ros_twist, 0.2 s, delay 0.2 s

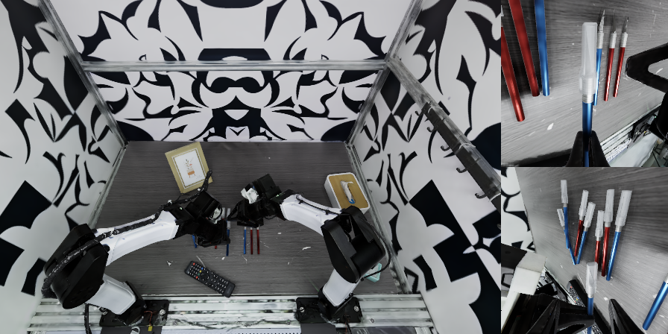R 268 -5 99, -1 76 -65, -1 -65 -76, 46. L 203 25 74, 0 -53 -85, 0 -85 53, 7. Camera -121 -45 885, 63 -2 -78, -2 -100 1

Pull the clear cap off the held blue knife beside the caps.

right_twist: {linear: {x: 0.001, y: 0.018, z: -0.012}, angular: {x: 0.00, y: 0.00, z: 0.00}}
right_gripper: {position: 0.046}
left_twist: {linear: {x: 0.000, y: 0.000, z: 0.000}, angular: {x: 0.00, y: 0.00, z: 0.00}}
left_gripper: {position: 0.000}
